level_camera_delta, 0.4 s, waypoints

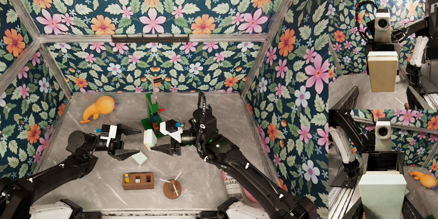R -39 560 324, -99 16 1, -1 -13 99, 52. L -100 567 324, 99 -15 -3, -1 13 -99, 70. Camera 885, -1 77 64, 100 1 0

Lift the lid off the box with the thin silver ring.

R500501500500500500498 L527499500500499496499
